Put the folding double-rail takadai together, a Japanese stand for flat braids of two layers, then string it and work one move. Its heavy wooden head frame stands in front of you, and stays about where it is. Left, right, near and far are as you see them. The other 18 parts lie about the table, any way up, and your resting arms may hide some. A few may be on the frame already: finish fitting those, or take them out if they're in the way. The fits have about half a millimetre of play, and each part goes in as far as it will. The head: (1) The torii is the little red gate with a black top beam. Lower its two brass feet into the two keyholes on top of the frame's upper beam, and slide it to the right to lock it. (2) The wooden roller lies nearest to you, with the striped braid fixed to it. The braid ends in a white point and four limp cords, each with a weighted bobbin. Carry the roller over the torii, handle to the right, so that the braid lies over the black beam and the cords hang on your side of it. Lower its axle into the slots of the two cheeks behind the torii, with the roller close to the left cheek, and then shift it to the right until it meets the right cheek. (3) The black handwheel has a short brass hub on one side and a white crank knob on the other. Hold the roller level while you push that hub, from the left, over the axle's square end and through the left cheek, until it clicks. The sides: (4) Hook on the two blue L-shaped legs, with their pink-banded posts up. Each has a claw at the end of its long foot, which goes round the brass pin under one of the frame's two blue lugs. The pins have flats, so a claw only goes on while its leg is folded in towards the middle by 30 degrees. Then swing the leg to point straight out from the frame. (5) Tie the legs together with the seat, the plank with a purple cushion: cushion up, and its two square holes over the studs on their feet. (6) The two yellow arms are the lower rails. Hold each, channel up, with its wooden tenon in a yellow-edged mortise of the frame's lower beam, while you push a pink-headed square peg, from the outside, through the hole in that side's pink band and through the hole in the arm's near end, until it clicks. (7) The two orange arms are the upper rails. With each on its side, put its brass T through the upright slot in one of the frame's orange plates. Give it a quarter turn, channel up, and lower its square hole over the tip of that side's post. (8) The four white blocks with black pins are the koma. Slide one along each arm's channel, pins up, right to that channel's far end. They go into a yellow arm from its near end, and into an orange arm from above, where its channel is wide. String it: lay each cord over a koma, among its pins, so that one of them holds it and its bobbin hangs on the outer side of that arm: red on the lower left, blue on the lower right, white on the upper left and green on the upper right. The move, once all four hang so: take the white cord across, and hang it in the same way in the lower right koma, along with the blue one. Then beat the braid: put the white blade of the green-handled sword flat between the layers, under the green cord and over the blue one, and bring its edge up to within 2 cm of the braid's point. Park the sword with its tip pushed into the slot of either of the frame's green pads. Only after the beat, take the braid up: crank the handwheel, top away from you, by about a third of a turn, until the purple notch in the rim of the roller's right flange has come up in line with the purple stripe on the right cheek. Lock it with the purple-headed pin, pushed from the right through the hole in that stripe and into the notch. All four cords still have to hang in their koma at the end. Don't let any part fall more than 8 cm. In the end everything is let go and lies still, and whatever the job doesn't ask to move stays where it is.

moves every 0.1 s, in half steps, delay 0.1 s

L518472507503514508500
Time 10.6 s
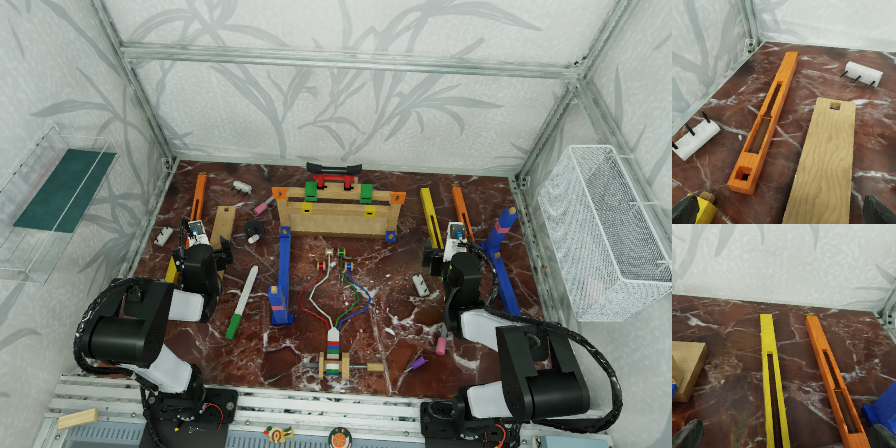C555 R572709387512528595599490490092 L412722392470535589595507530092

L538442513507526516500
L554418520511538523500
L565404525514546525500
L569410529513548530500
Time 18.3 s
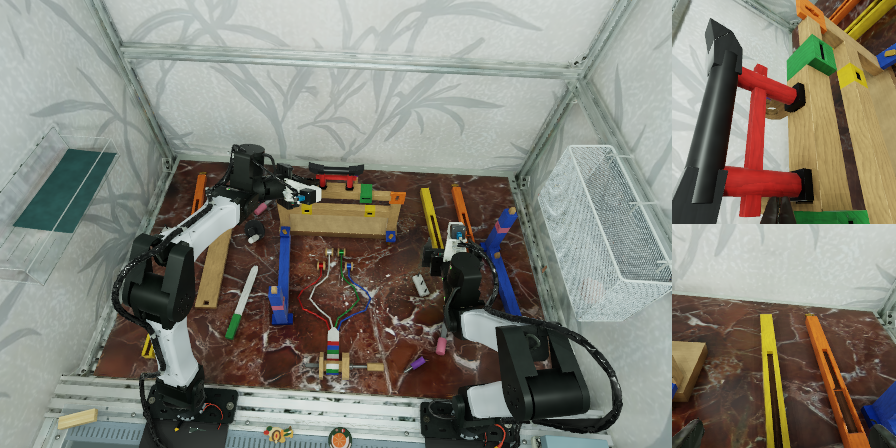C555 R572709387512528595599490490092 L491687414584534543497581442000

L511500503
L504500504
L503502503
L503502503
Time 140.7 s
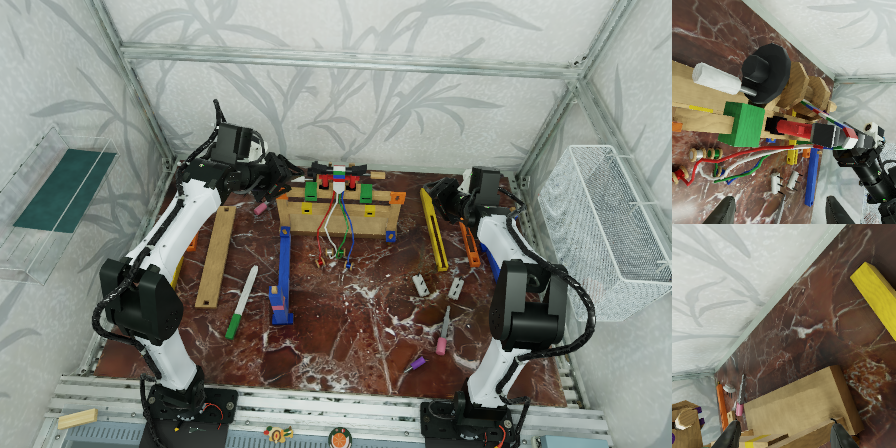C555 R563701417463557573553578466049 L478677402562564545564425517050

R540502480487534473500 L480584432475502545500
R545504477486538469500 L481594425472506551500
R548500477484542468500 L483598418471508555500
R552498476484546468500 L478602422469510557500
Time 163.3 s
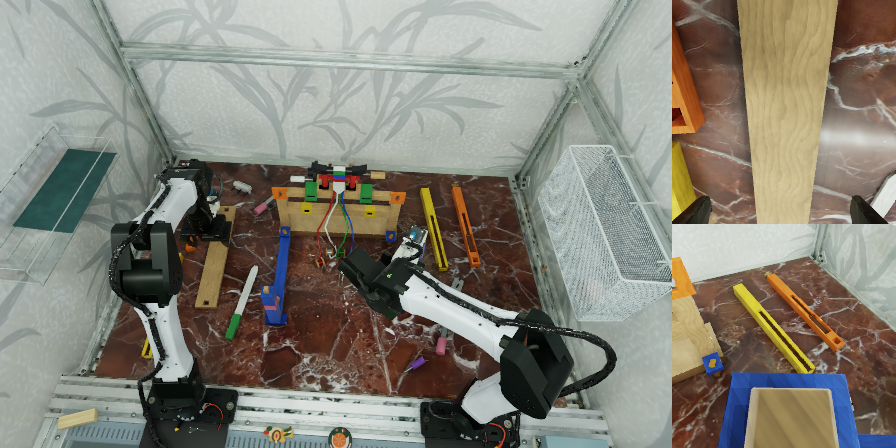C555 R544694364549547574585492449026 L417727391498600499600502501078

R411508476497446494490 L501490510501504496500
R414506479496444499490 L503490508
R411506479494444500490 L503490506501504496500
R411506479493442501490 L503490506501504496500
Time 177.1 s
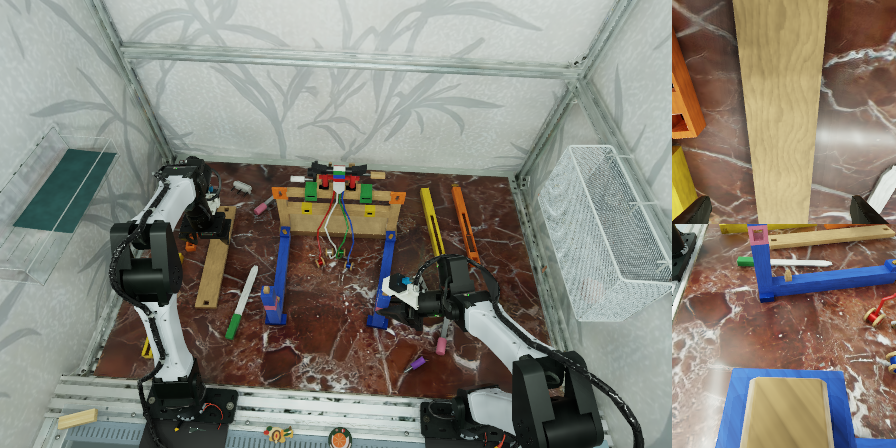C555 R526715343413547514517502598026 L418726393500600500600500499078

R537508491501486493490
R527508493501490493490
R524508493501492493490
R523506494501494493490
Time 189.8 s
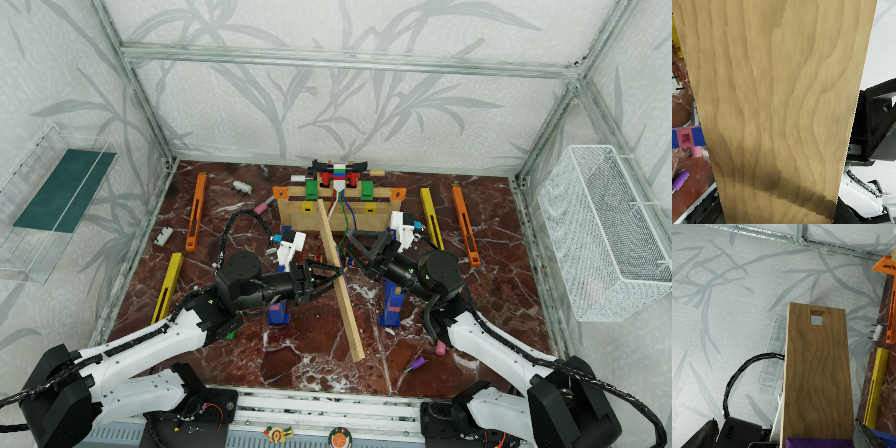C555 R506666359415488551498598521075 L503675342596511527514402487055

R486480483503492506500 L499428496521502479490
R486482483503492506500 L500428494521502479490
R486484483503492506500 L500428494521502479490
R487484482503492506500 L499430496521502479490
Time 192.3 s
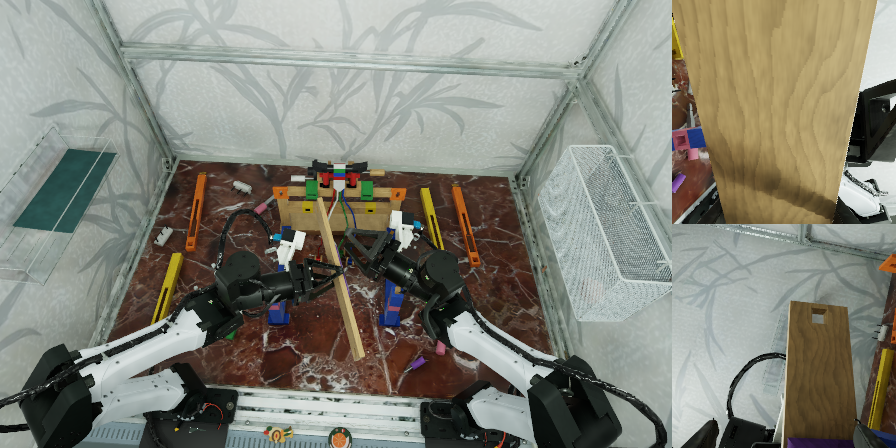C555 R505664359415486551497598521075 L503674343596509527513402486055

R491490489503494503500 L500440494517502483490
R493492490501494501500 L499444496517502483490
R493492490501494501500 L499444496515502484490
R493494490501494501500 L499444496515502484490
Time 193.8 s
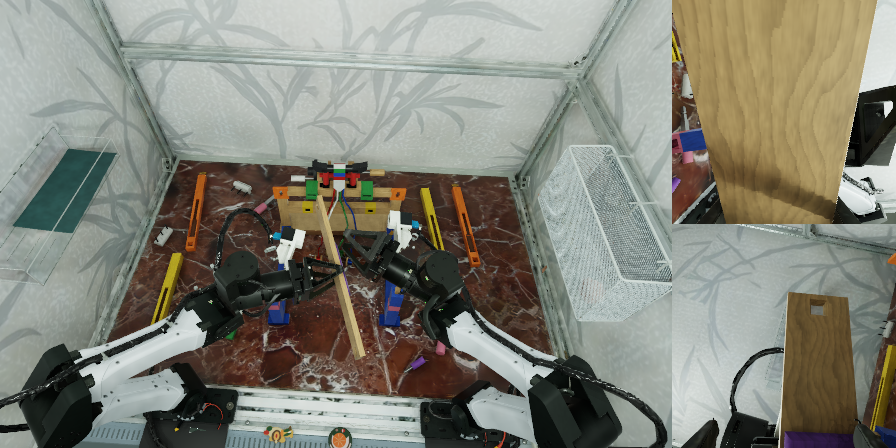C555 R504663357414485548495597522075 L503673343596506527511402484055

L499450496514502486490
L499450496514502486490
L499450496514502486490
L499454496513500487490
L499456496513500487490
L499456496513500487490
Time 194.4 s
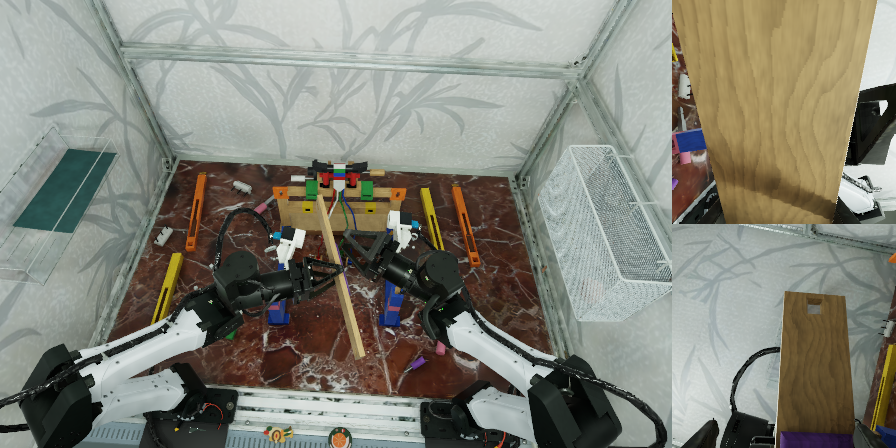C555 R504663357414485548495597522075 L504672342596505526510402483055

L497458497511500489490
L497460497511500489490
L497460497511500489490
L497460497511500489490
L497460497511500489490
L497460497511500489490
L497460497511500489490
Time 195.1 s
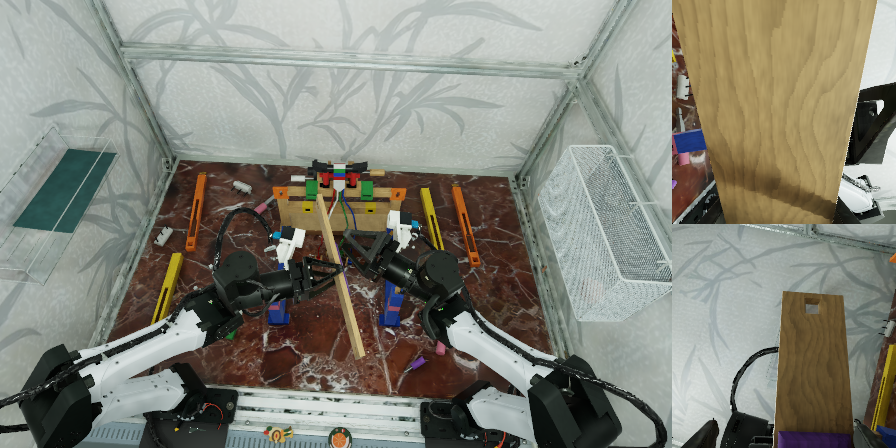C555 R504663357414485548495597522075 L503671342596504526509402482055

L499464499510500490490
L500474500507500493490
L500484500
L501488501
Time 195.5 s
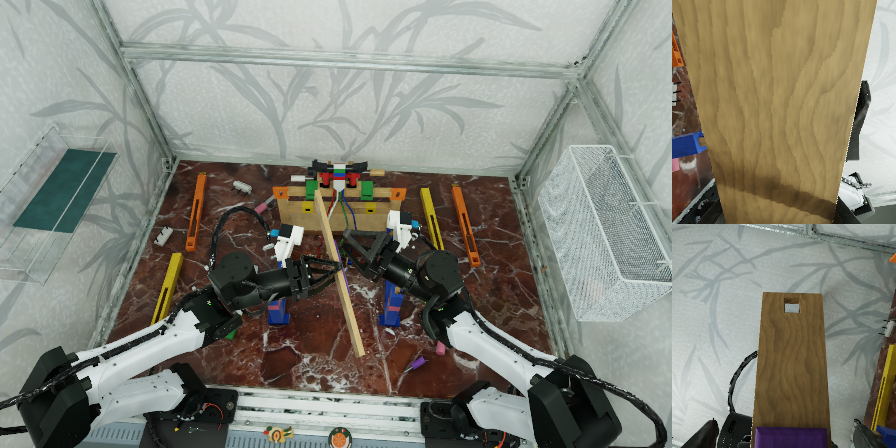C555 R504663357414485548495597522075 L503668342596500526505402479055

L501490501
L501492501
L501490501
L501492501
L501492501
L501492501
L501492501
L501492501
L501492501
L501492501
L501492501
L501494501
hold
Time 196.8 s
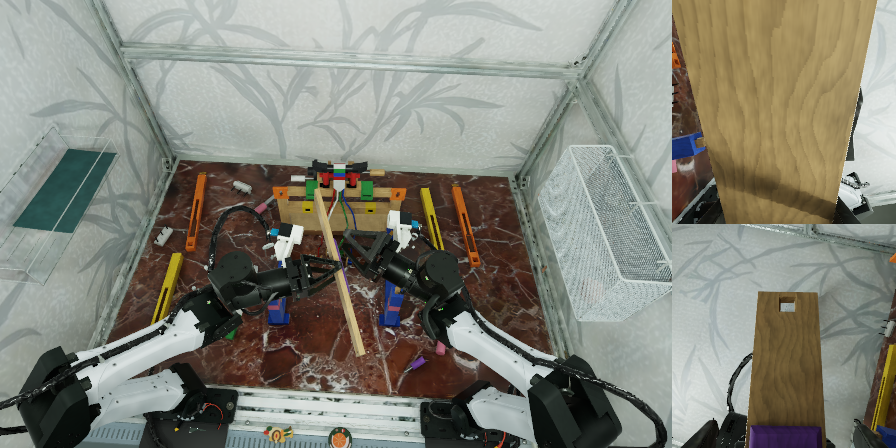C555 R504663357414485548495597522075 L503666342596499526505402478055

hold
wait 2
R486498506
R472496511
R463494514
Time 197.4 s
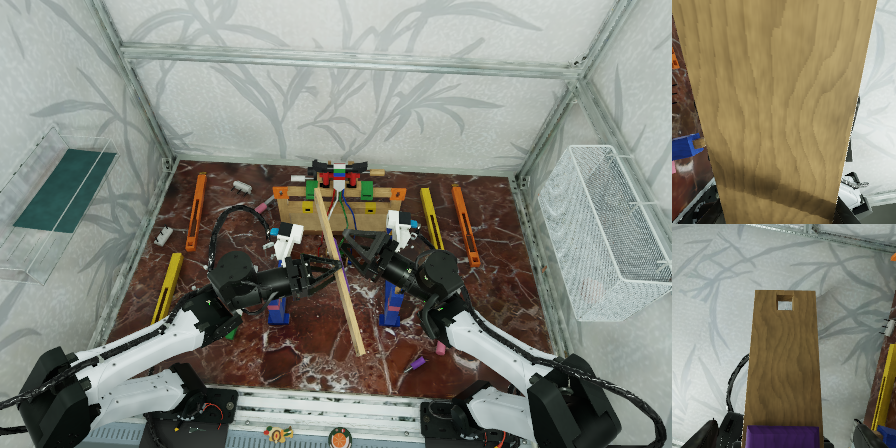C555 R502663357413485546495597522075 L503666342596499526505403478055

R469494517500502500500
R483492517
R487492518
R489494517
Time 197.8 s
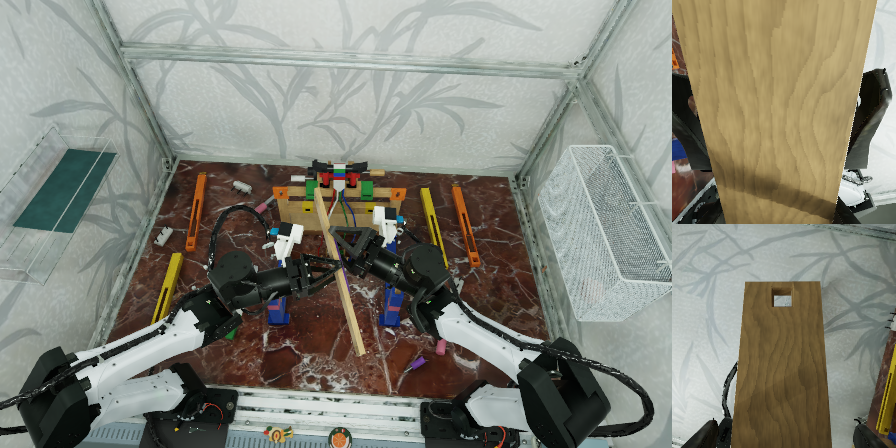C555 R497662359412485545494598521075 L503666342596499526505403478055

R487496516
R493500513
R496498513
R494498514
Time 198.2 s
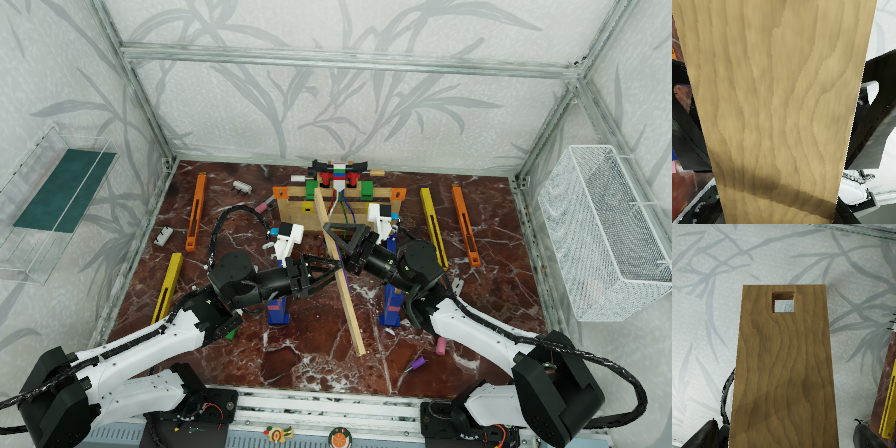C555 R495662360412485545494598520075 L503666342596499526505402478055

R490496516
R493496513
R499498510
R504498507503506500500
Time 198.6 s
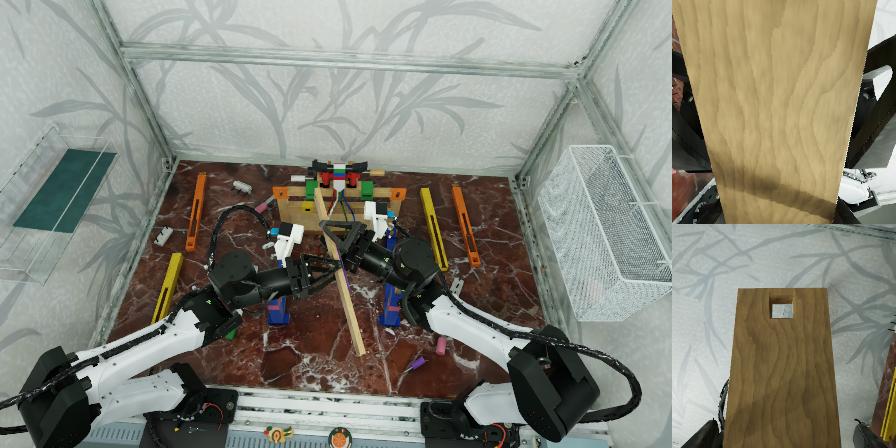C555 R493662361412485545494598520075 L503666342596499526505403478055

R504498507
R504498507
R504498507
R504498507
R503498506
R503500506
R503500503
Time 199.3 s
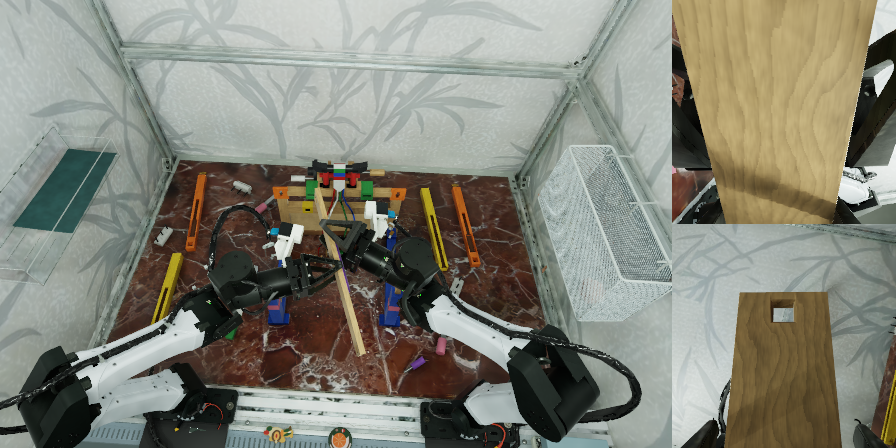C555 R493661362413485546494598521075 L503666342596499526505403478055

hold
hold
R501502501501500499460
R501502501501500499460
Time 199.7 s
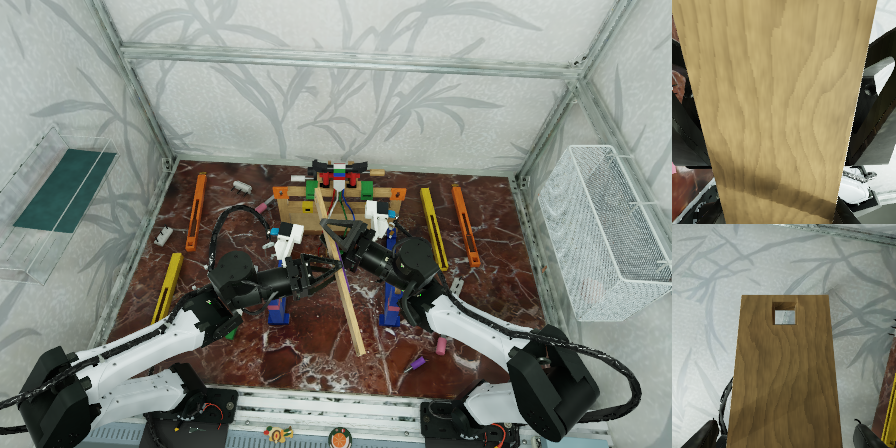C555 R493661362413485547494598521056 L503666342596499526505403478055

R501500501501500499460
R501502501501500499460
R501502501501500499460
R501502501501500499460
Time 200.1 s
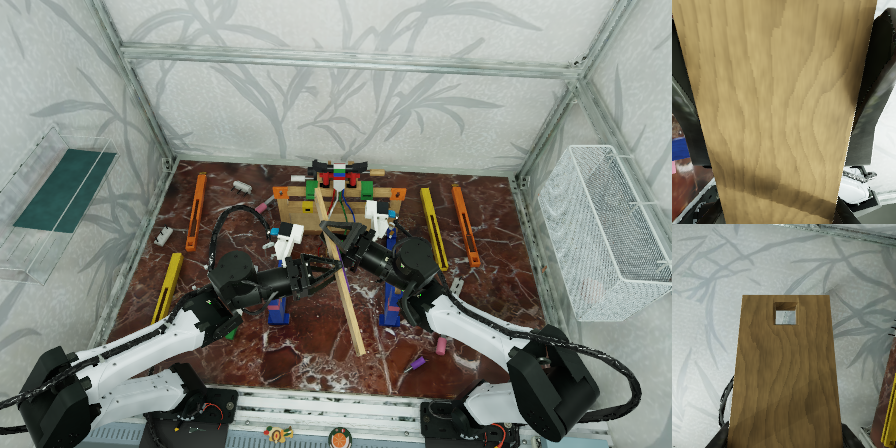C555 R493661362413485547494598521054 L503666342596499526505403478055

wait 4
L500506500499500501490
L500512500497500503490
L500518500494500506490
L500518500494500506516
L500518500496500504516
L500518500496500504515
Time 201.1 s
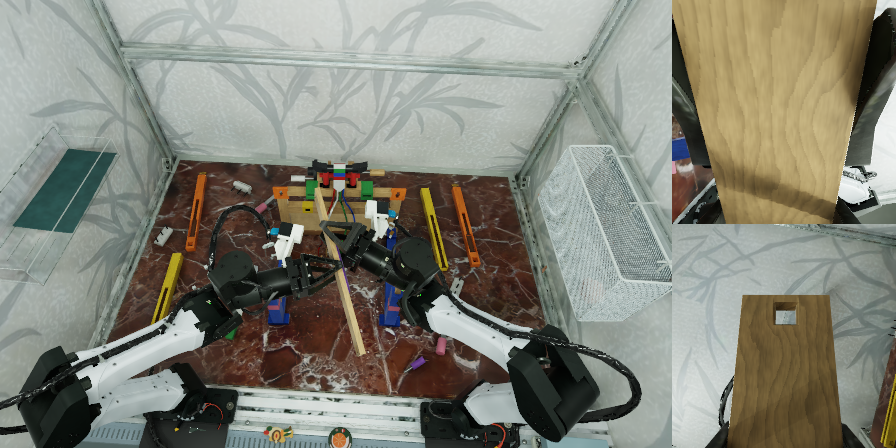C555 R493662362413485547495597522054 L503666342596498526505403478069

L500520500494500506500
R501496499 L500522500493500507500
R501496499 L500524500493500507500
R501496499 L500524500493500507500
R501496499 L500524500493500507500
R501496499 L500524500493500507500
R501496499 L500524500493500507500
R501496499 L500524500493500507500
R501496499 L500522500493500507500
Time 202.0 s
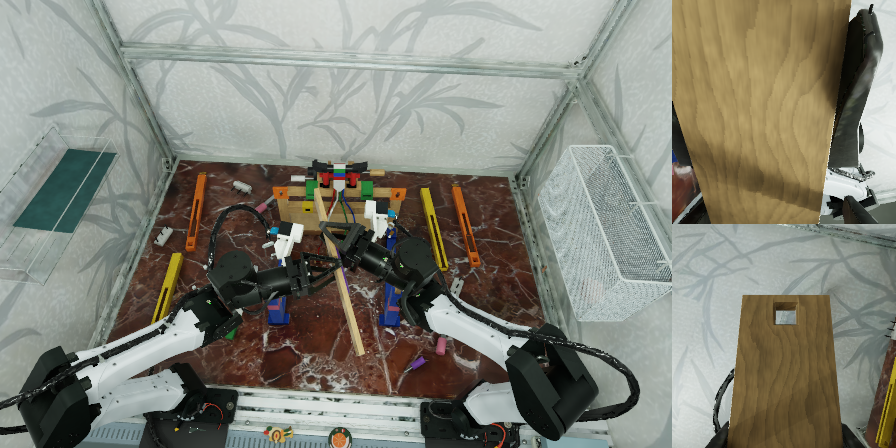C555 R493662362413485547496597522054 L503666342596498526504403477069

R501496499 L500522500494500506500
R501496499 L500516500496500504500
R501496499 L500514500
R501496499 L500514500
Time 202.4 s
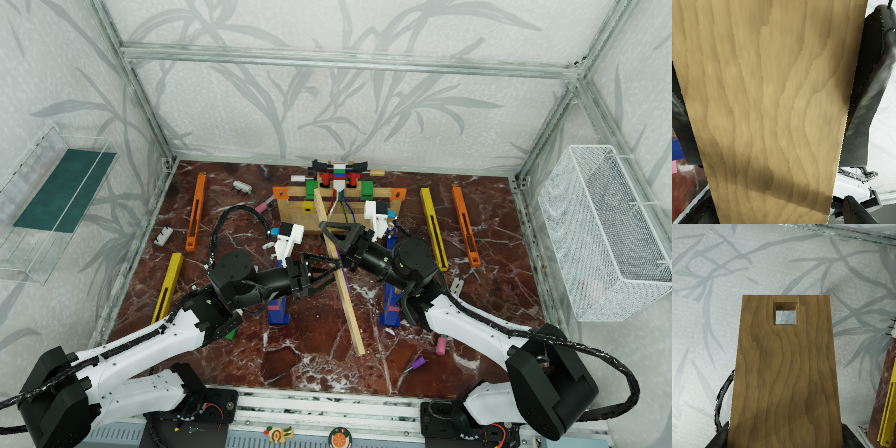C555 R493662362413486547495598521054 L503667342596499526505403478069

R501494499 L500514500
R501494499 L500514500
R501494499 L500514500
R501494499 L500514500
R501494499 L500514500
R501494499 L500512500
R501494499 L500510500
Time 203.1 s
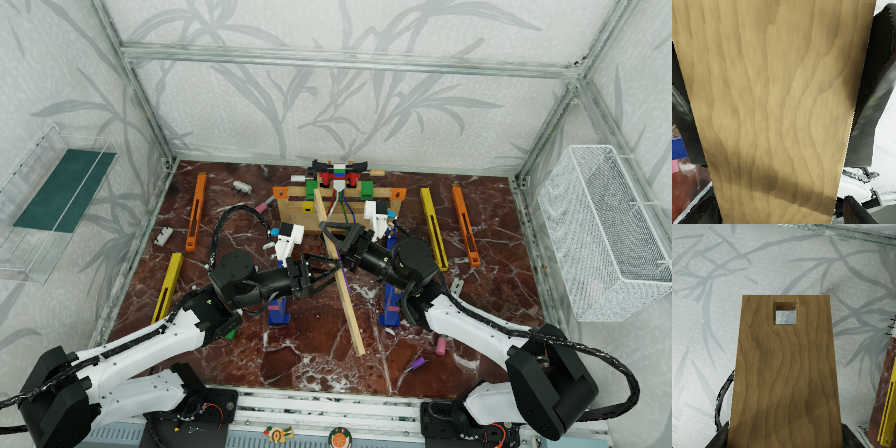C555 R493662362413486547495598521054 L503667342596500526506402479069

R501496499 L499508499
L499508499
L499508499
L499508499
L499506499
L499506499
L499506499
L499506499
R507488496510494490490 L472502492
R514478491520488480490 L442498485501500499500
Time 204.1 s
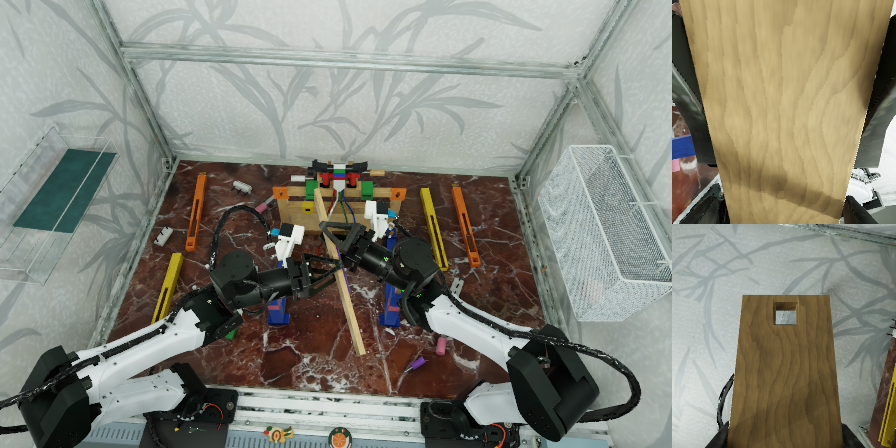C555 R493662362412486546495598521054 L503668342597501526506402479069

R514478491520488480490 L443496483
R511476489524484476490 L438492500504502504500
R507490484523480472490 L439500519504506513500
R504500487518482470490 L439508527503506517500
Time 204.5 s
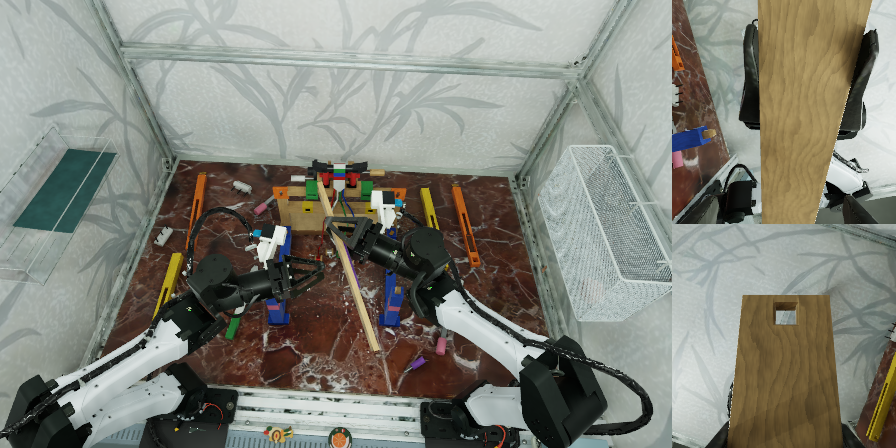C555 R496655361409488539502594533054 L492667343596501529508403478069

R508504489518482470490 L449498531506512523500
R508508486518482470490 L458490534510518527500
R511512489517480469490 L458494548511518531500
R507514490513484476490 L469506531509516525500
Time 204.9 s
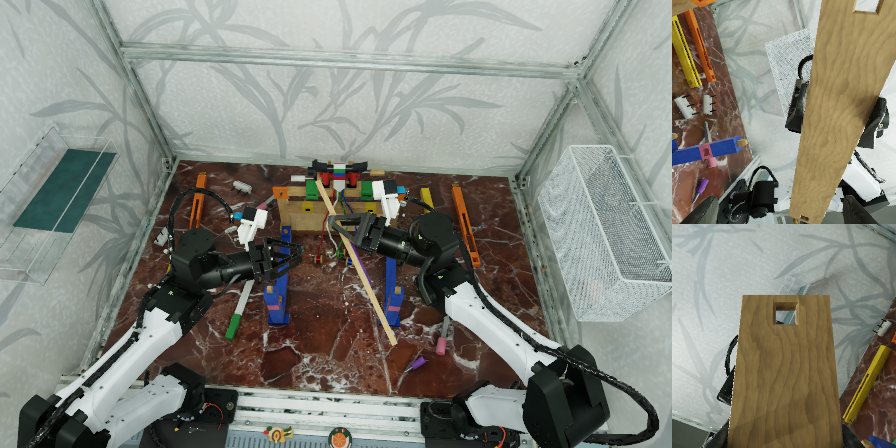C555 R499653360405496532510590543054 L483665353595511529519405474069

R508518491513482476490 L470524527504518527500
R511524491513482473490 L465524530506518528500
R516524496514480472490 L454518550509516531500
R510524496510484476490 L463516534506514525500
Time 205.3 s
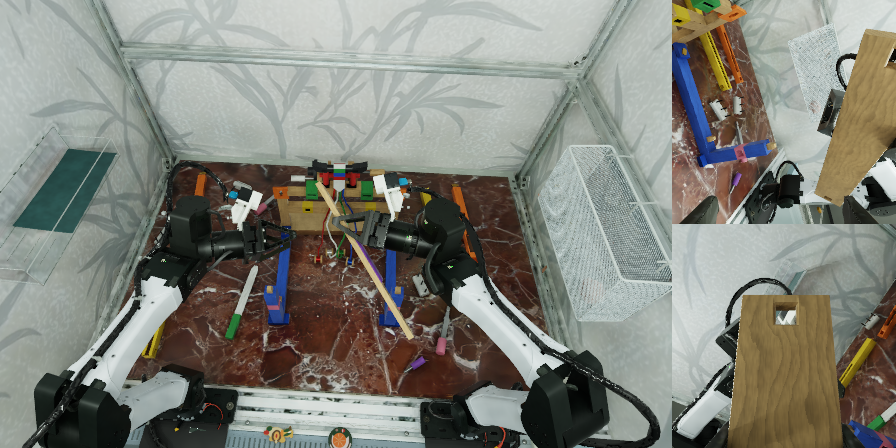C555 R501651360403502526516584551054 L477668363594524526531410471069

R508540497508482475490 L465526524504516524500
R510554501506480472490 L462534524504516527500
R514560508507480470490 L452534543504516530500
R509554506504482476490 L463530528503512523500
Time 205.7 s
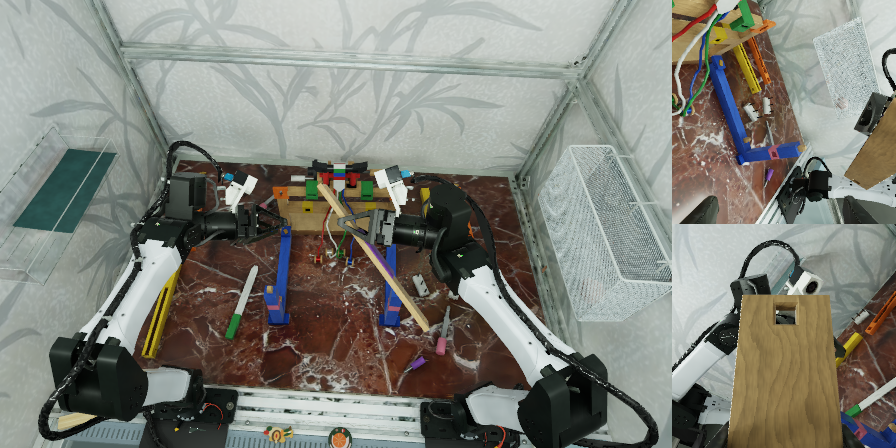C555 R504652361403510521521578560054 L470671372590536523542416466069

R508560500503480475490 L465536521503514525473
R510566501504478473490 L462542521503512528473
R516570507506476472490 L451544544507510532485
R511564503500480477490 L461540531504508527500
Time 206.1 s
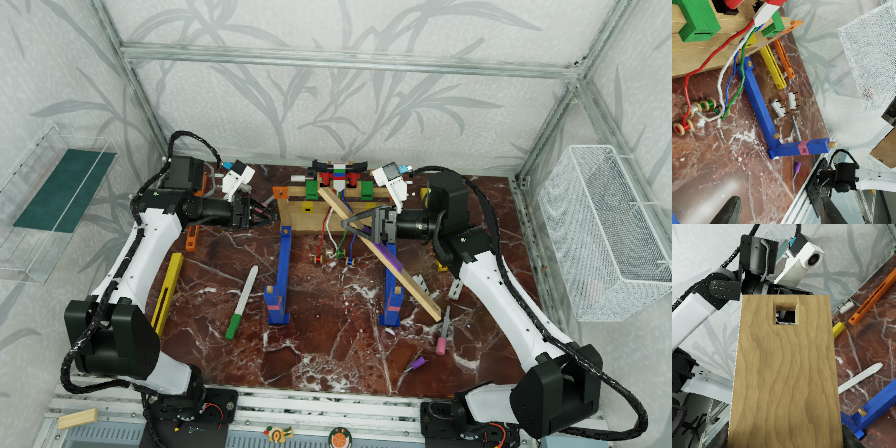C555 R506656363403520516525570567054 L465676380586546520550423460043

R508574497500478477490 L461548526503508528500
R507578496500474477490 L461548528504508530500
R508584503503472475490 L454554544506508534500
R507570499499478482490 L461544531503504525500
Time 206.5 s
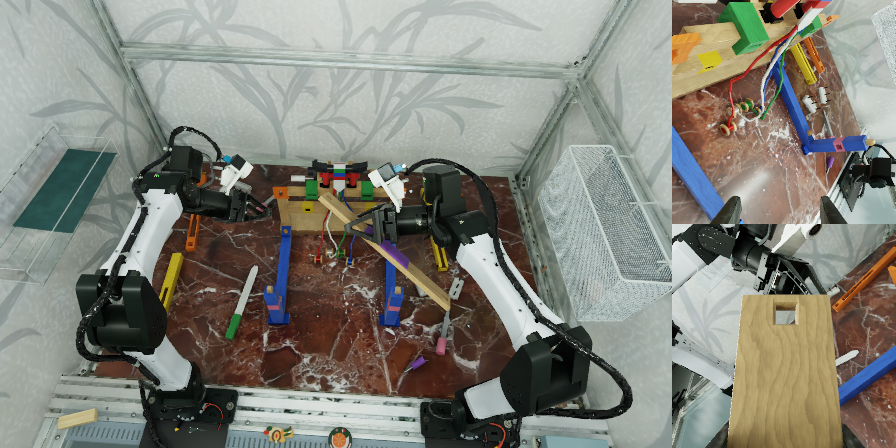C555 R507663366405530511528562573054 L460682387580556520559432455043

R501576496499476482490 L462550530503504528500
R497576494500476480490 L459552530504504530500
R492582506504474476490 L455558545509506534500
R494574500499480482490 L462550533504504527500
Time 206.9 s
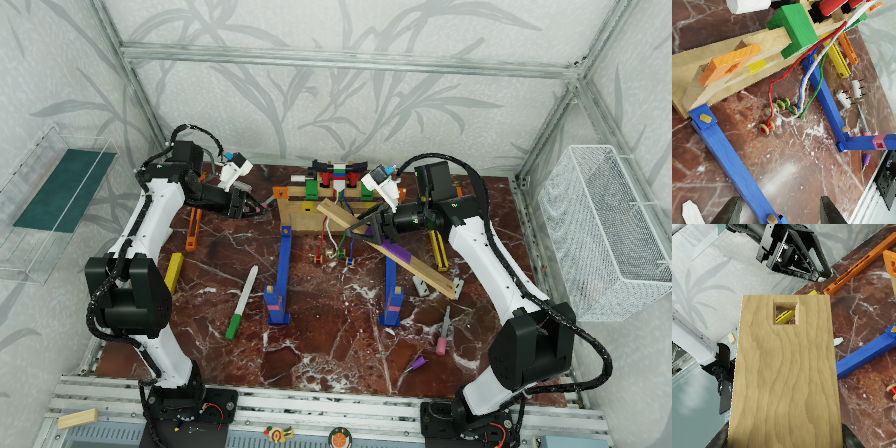C555 R507671369408538505527554580054 L455690393573566521566443451043

R486576497498480479490 L462554533504504527500
R473574493501478479490 L461554540507504530500
R460576500506476477490 L456560553511504534500
R470568496501482482490 L463548543509502525500
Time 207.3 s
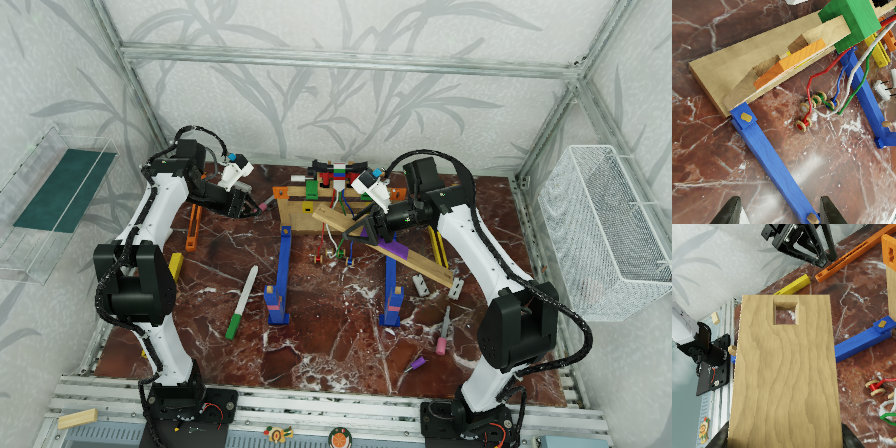C555 R504678372411546501524546586054 L450698399564574522571454447043

R465568493503484480490 L465552544510502527500
R456564493506484480490 L463552551513502530500
R439564496510480479490 L461562562516502532500
R452558497506484483490 L469550548511500525500
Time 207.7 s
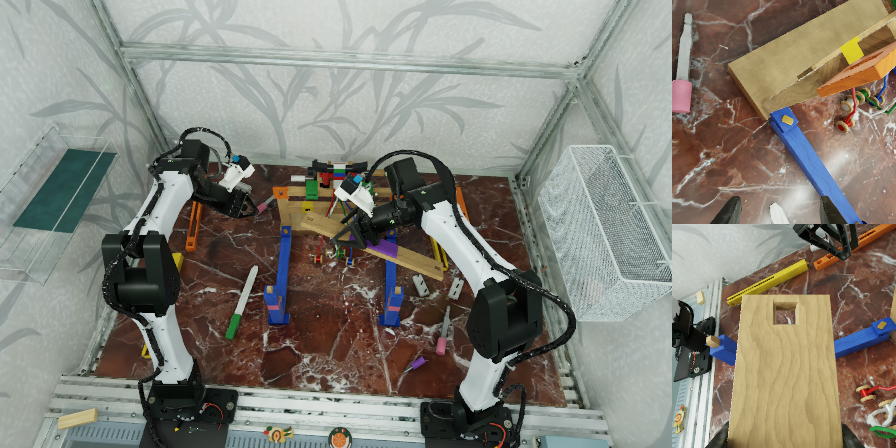C555 R497684372415553498521537591054 L446706406554580525576466444043

R448560499508486483490 L473550550511502525500
R441560495513486482490 L476548552513502527500
R425558496517484480490 L475556560513502530500
R421570486520484480490 L480558559510502530500
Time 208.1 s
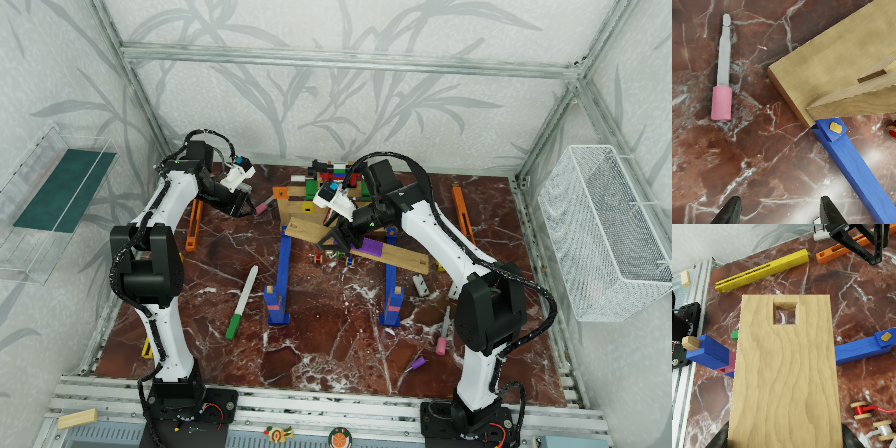C555 R487688372419559498517527595054 L442715413545584529579478442043

R428582485521486479490 L485550555510502527500
R433590482523490480490 L486542557511502525500
R456580487514492483490 L489526540507500518500
R473598482508494483490 L490522535507500516500
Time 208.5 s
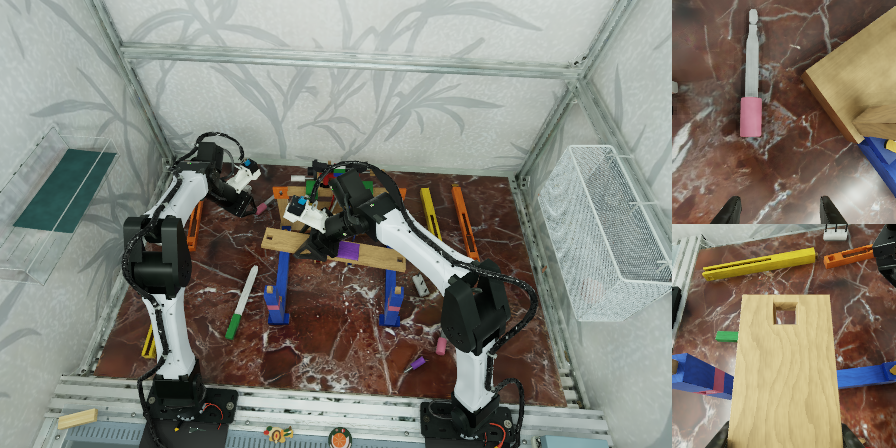C555 R475694369423564501511512599054 L440722420536588532580490440043

R486610477508494483490 L492522531506500514500
R490618470508494483490 L494522531506500514500
R494612463508494486490 L496524530504500513500
R498596465510492490490 L496522524503500511500
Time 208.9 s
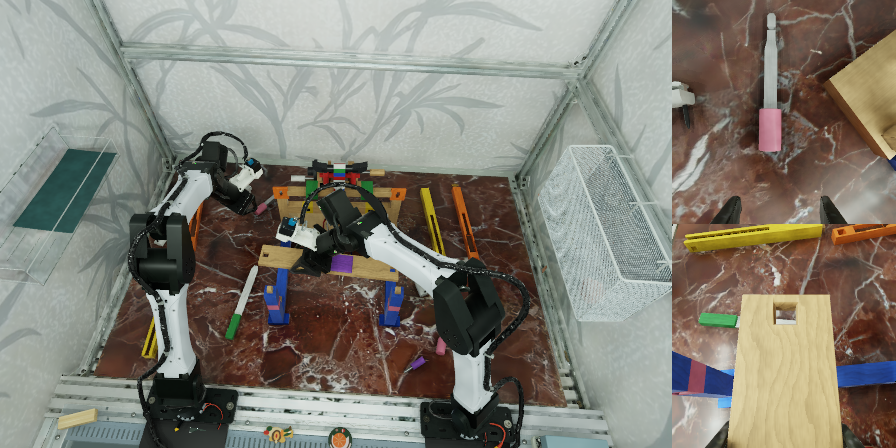C555 R474708366427569503510507599054 L440725424531589534580495440043

R503568477508494494490 L496514518503500508500
R508554480507496496490 L496508513501500507500
R507544482507496499490 L497504511
R511550474506494497490 L499504510
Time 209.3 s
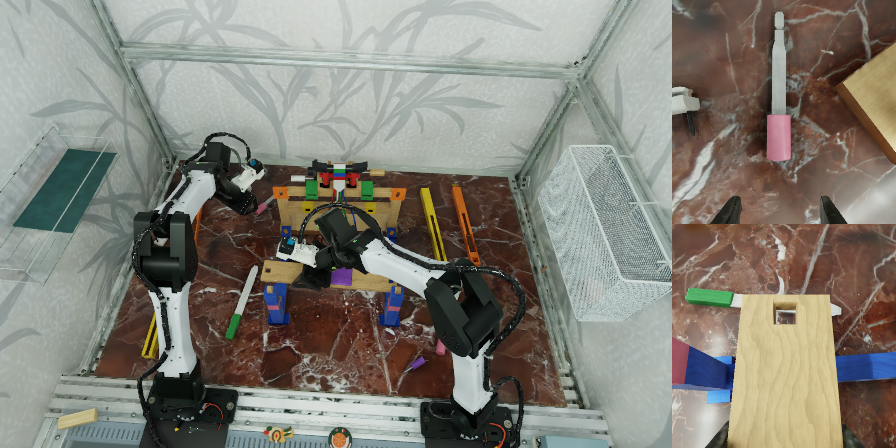C555 R475718364429570505510503599054 L439726426529589536580498440043

R508536475503494497490 L499508507
R506526477503494497490 L500510503
R504520479504494499490 L500508503
R508526475503494497490 L500508503
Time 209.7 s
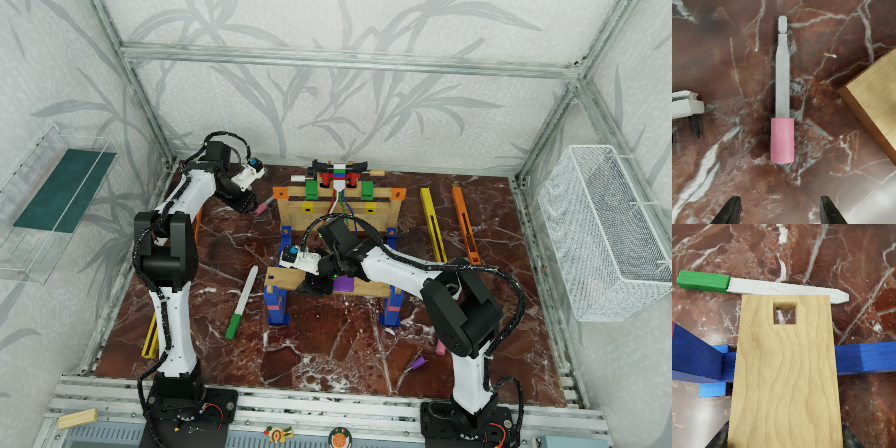C555 R476723363429570506510501600054 L439726426529589536580499440043

R508528472501494496490 L500508503
R507522476500496497490 L500508503
R506520477 L500508503
R507520476500496497490 L500508503
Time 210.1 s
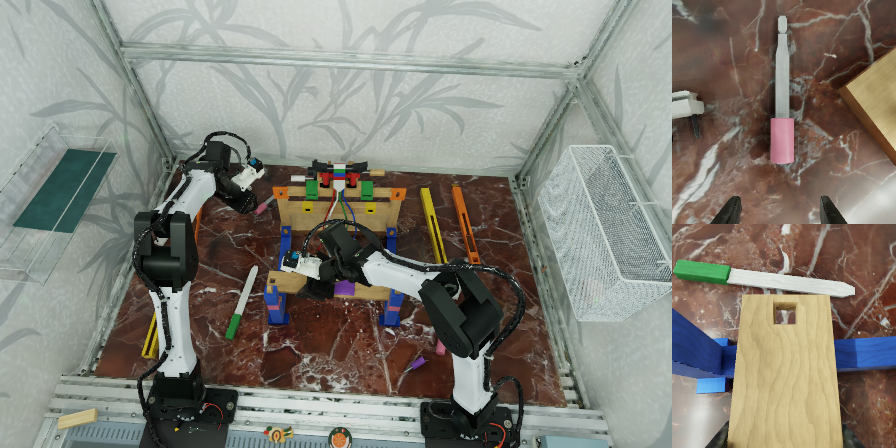C555 R477725362429570506509500600054 L439726427529589536580499440043

R507520476499496496490 L500506503
R507516476499494496490 L500504500
R506514477499494496490
R506514477499494496490
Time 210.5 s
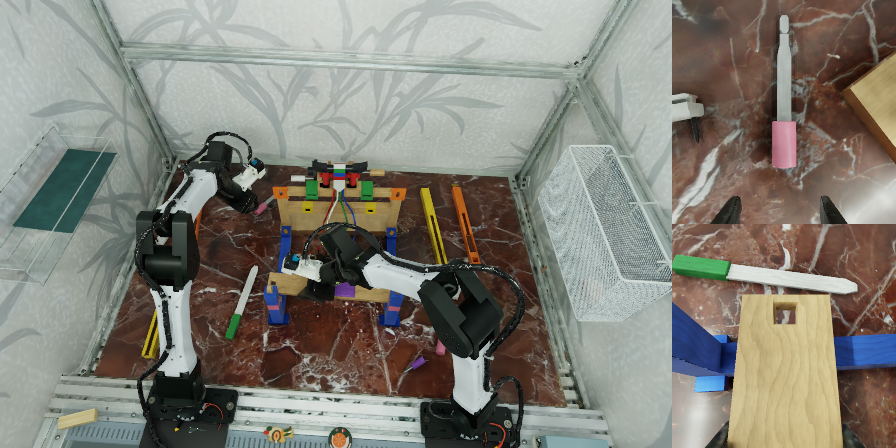C555 R477726361429570507509499600054 L439727427528589536580499440043

R508514477497496494490
R508514477496496496490
R507514476496496496490
R507514476496496496490
R506512477496496496490
R506512477496496496490
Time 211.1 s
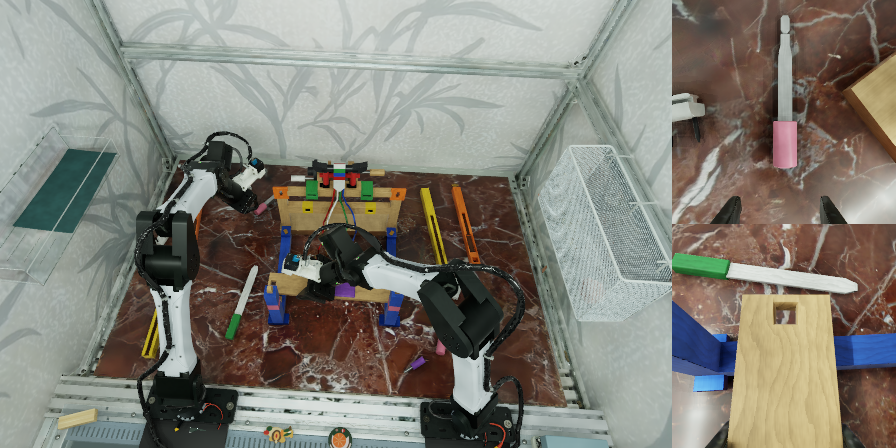C555 R477727361429571507509499600054 L439727427528589536580500440043

R506512477496496496490
R506512477496496496490
R506512477496496496490
R506512477496496496490
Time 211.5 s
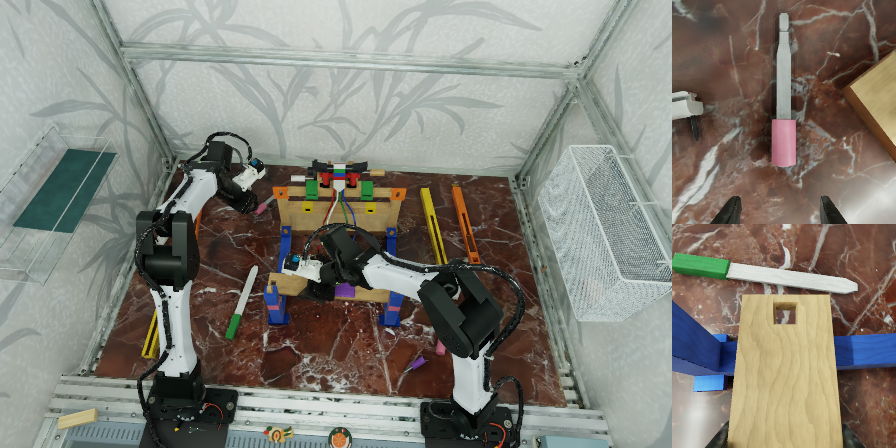C555 R477727361430571507509499600054 L439727427528589535580499440043

R506510480497496497490
R506506486
R504504493
R504502496
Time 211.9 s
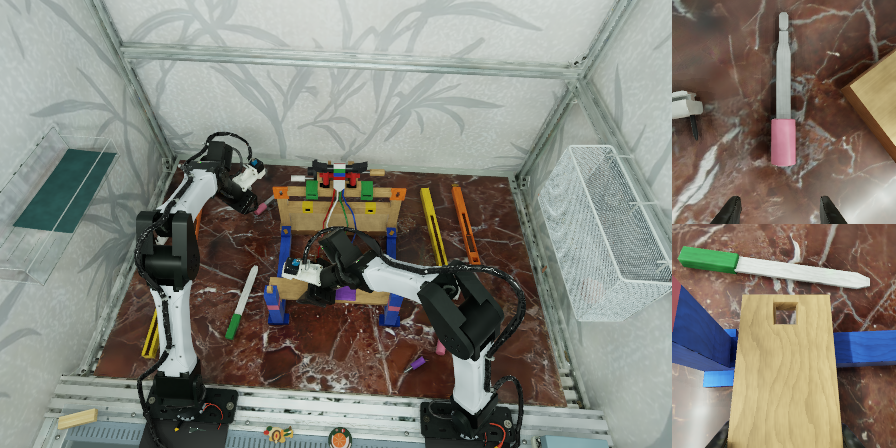C555 R477728359430571506508500600054 L439727427528589535580499440043

R503502497
R504502496
R503502497
R503502497
R503502497
R503502497
R503502497
R503502497
R503502497
R503502497
R501502496
R503502497
R503502497
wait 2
R499502493499498501490
R497502492499496504490
R494502489497494506490
R489500489499492510490
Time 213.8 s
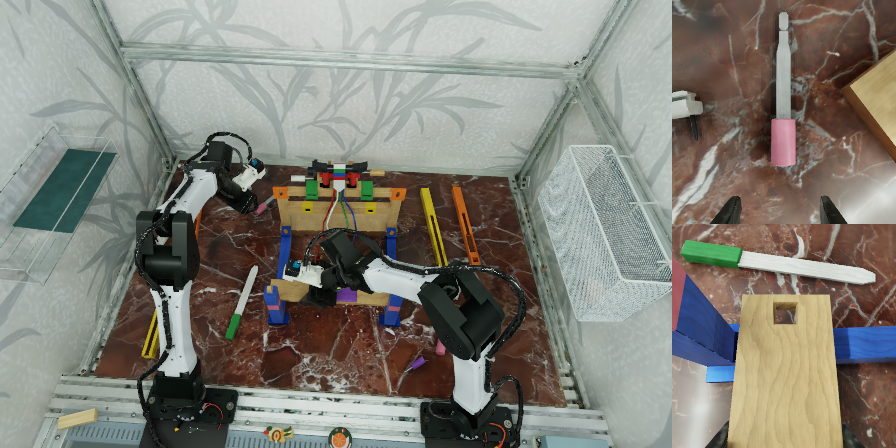C555 R478729357431572504507501600054 L439727427528589535580499440043

R487496493500492508490
R487496496500494508490
R489496500501496507490
R489496500500496506490
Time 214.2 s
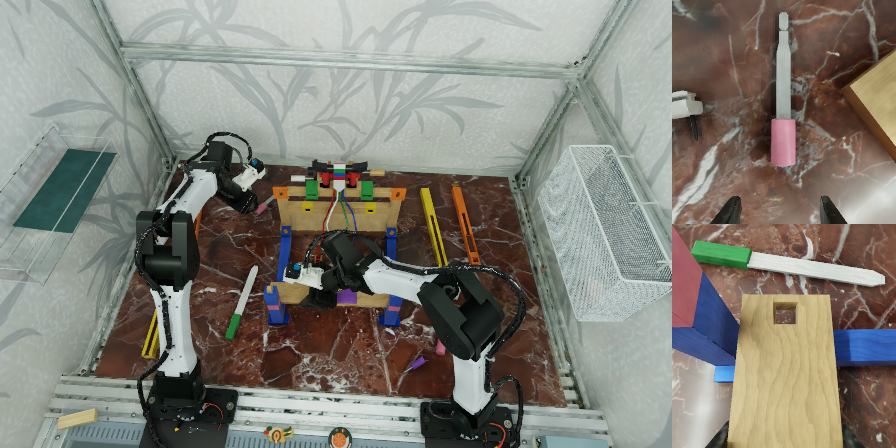C555 R478729357429571503504501600054 L439727427528589535580499440043

R492498500
R492498500
R492498500
R492500500
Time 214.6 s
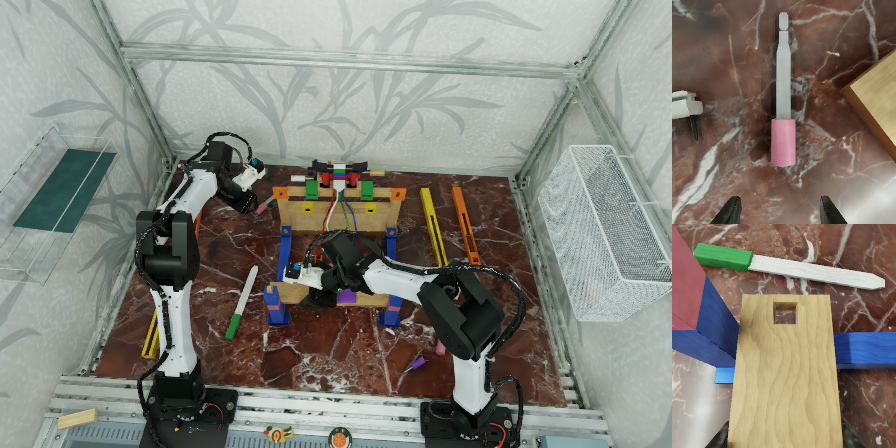C555 R477729356429570502504501600054 L439727427528589535580499440043

R492498500
R492498500
R493500501
R493500501
R492500500
R492500500
R493500501
R493500501
R493500501
R492500500
R493500501
R493500501
R493500501
R493500501
R493500501
R494500503
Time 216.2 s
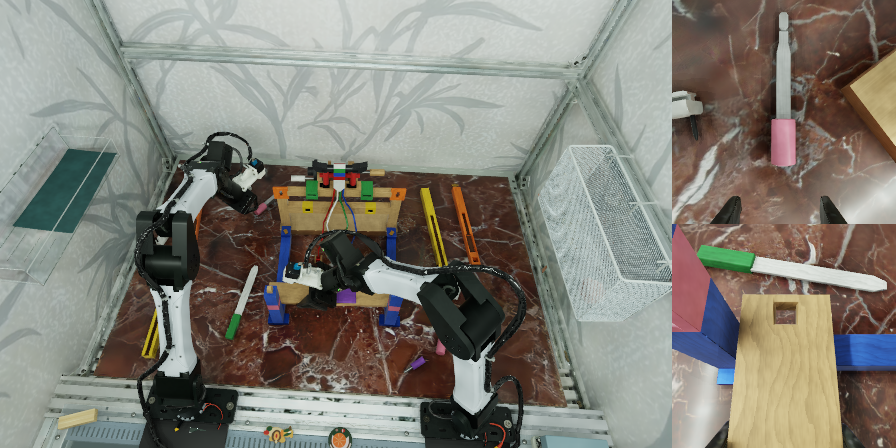C555 R477729356428570502503501600054 L439727427528589535580499440043

R494502503
R497502503
R497504503
R497504503
R497504503
R497504503
R497504503
R497504503
R497504503
R497504503
R499504501
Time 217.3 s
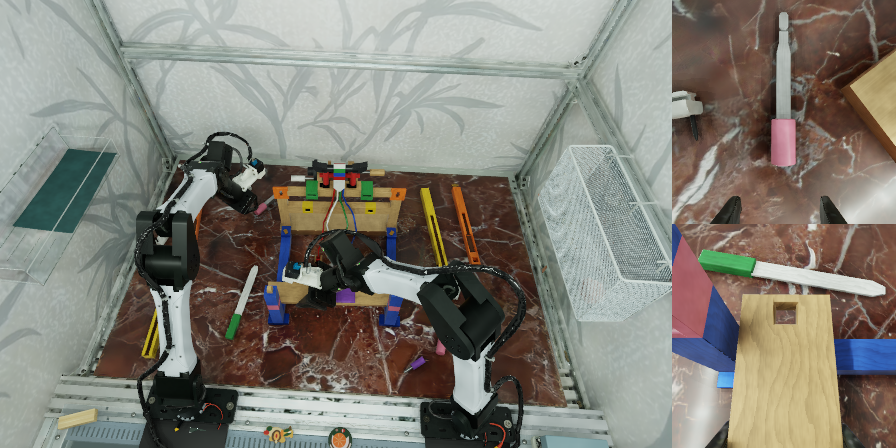C555 R477728356428569502503501600054 L439727427528589535580499440043

hold
hold
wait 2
R500506500500502503490
R500510500
